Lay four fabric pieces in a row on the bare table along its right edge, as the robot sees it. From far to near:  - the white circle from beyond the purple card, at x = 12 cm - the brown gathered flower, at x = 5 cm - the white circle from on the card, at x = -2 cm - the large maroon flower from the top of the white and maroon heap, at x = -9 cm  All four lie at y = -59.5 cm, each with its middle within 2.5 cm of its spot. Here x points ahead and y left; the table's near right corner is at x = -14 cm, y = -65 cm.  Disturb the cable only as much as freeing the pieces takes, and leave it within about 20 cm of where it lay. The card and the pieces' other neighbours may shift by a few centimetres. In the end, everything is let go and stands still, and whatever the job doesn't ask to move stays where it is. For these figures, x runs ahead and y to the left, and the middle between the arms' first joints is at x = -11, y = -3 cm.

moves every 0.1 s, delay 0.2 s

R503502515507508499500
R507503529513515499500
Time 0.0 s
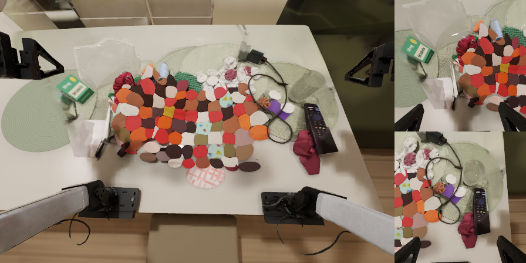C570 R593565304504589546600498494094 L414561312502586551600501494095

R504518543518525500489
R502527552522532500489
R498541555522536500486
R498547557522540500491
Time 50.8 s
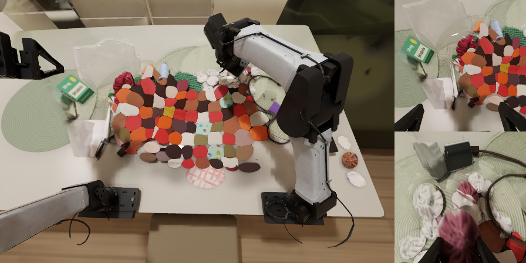C570 R542618362542579545571502430042 L414561312502586551600501494094

R537499462503496502500
R542501453502496501500
R544502448501496501500
R547504443500498501500
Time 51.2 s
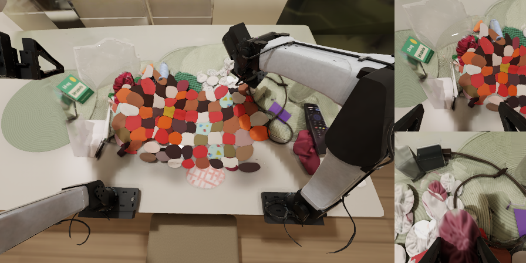C570 R557615345543578546572502431042 L414561312502586551600501494094

R549507441498500500500
R550509438497505500500
R551511436496508500500
R551513433495514500500
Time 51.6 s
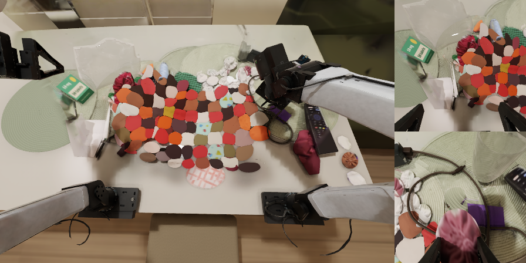C570 R575614322545578544570501428042 L414561312502586551600501494094

R551514430494518500500
R551514429494523500500
R552515427494527500500
R553514428494532500500
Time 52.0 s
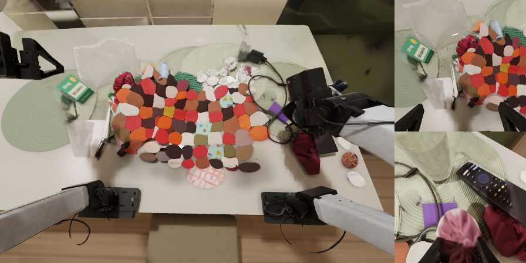C570 R590614304550578537558502418042 L414561312502586551600501494094

R552513428494536499500
R551513431495540499500
R550514433495542500500
R549513436496543500500
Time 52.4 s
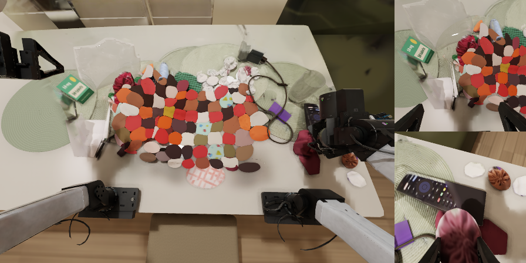C570 R607615283559579517525503403042 L414561312502586551600501494094

R548512439496543500500
R546512440497543500500
R546514441496543501500
R550513445499543499500
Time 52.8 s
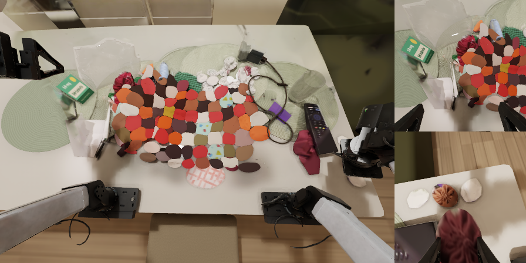C570 R624617262559579486475502403042 L414561312502586551600501494094

R555511450501543496500
R549522465503533494500
R539536476502524494500
R520541488500511497500
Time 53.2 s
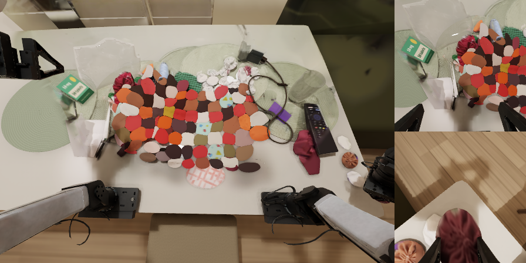C570 R641622239542580456427500432042 L414561312502586551600501494094

R507540493499505499500
R497531494498502501500
R493526493497501503500
R495518494497501503500
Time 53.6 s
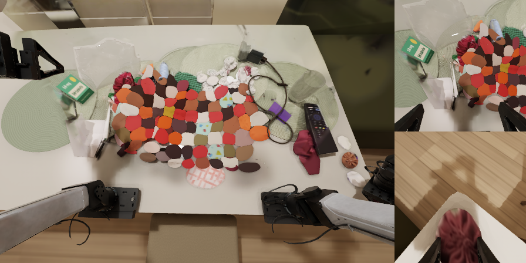C570 R644632236538580453421502438042 L414561312502586551600501494094

R495514494497501503500
R496511495497501503500
R495511494497501503500
R495511494497500503500
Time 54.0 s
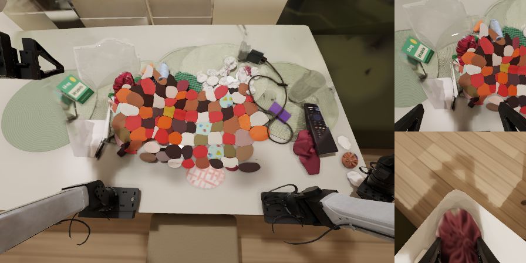C570 R644634236539580453421502438042 L414561312502586551600501494094

R495510494497500503500
R495509495497500503500
R497505497498500502500
R499502498
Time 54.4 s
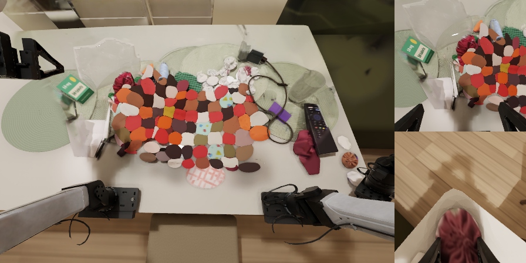C570 R643636235537580452421499439042 L414561312502586551600501494094

hold
hold
R500500500499500500523
R500500500499500501523
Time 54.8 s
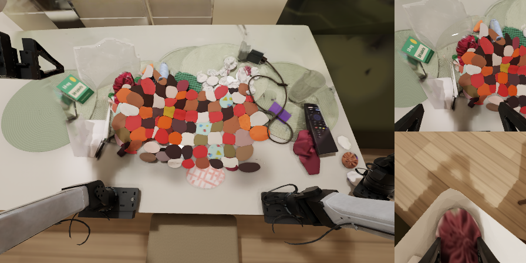C570 R643637235536579451421499439042 L414561312502586551600501494094

R500500500500500501514
hold
R501499502
R501499502
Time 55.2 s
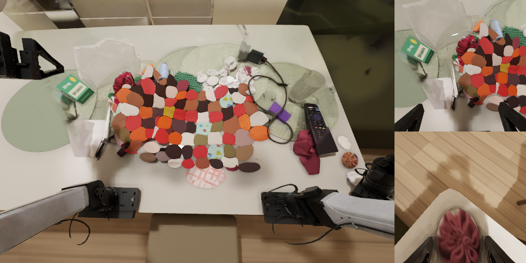C570 R643637235536579450421498439064 L414561312502586551600501494094

R504492502
R506486502
R501469501500499502500
R494456499499497505500
R479449509505484513500
R465452519510472521500
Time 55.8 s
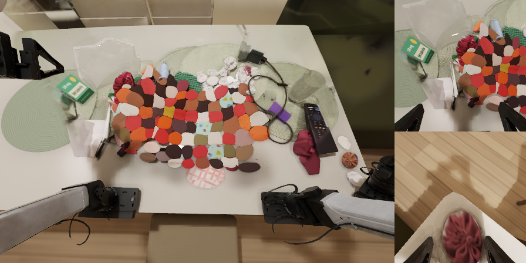C570 R645630235537579451421498439064 L414561312502586551600501494094

R457469529514462527500
R456483536516457529500
R460495535514460528500
R465496534513464524500
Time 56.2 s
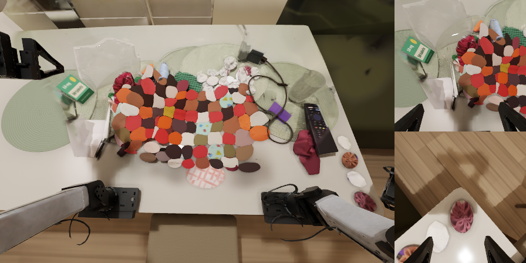C570 R639616240537587467437497422064 L414561312502586551600501494094

R478494527510475516500
R488492522509484509500
R494493516507490504500
R496495512506494502500
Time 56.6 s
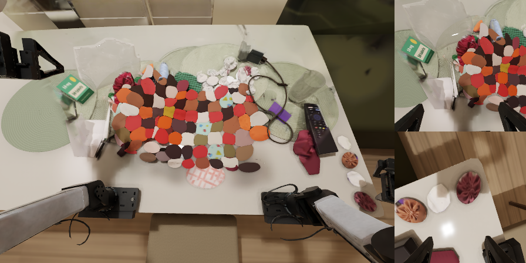C570 R631615248525596485465495407064 L414561312502586551600501494094

R496496509504496502500
R497496509504497501500
R498496508504497501500
R498496508504498500500
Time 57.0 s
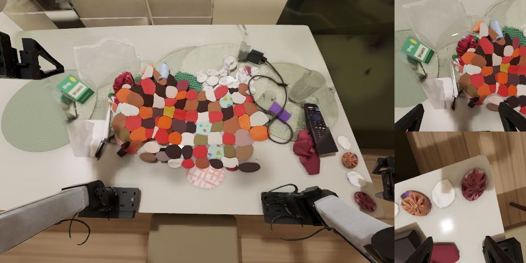C570 R631615249524596487468496405064 L414561312502586551600501494094

R499496507504498500500
R499497505
R500497503
hold
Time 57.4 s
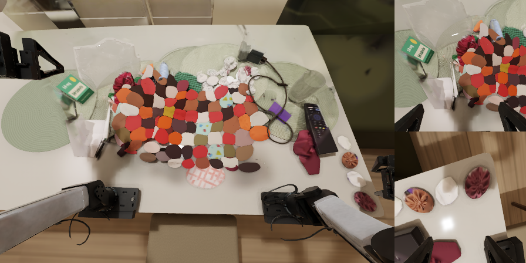C570 R630614250523597490470498405064 L414561312502586551600501494094

hold
hold
hold
hold
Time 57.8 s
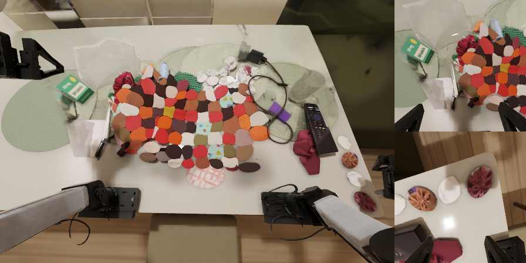C570 R630614251523597492470499405064 L414561312502586551600501494094

hold
hold
hold
hold
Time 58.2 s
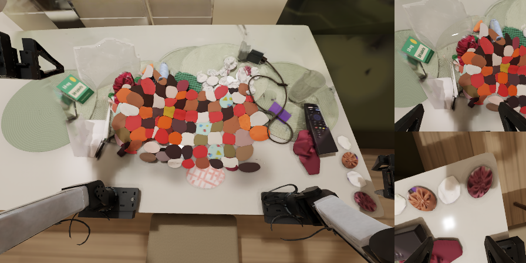C570 R630614251524597492470499405064 L414561312502586551600501494094

hold
hold
hold
hold
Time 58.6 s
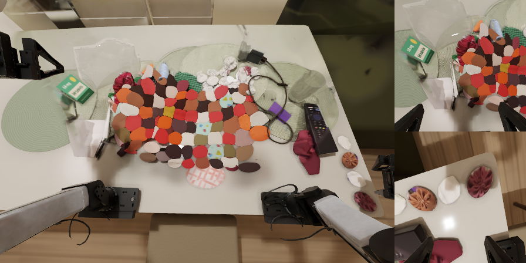C570 R630614251524597492470499405064 L414561312502586551600501494094

hold
hold
hold
hold
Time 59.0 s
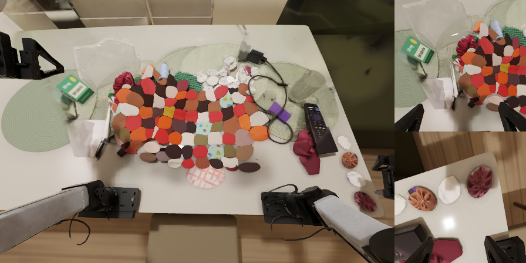C570 R630614251524597492470499405064 L414561312502586551600501494094

done
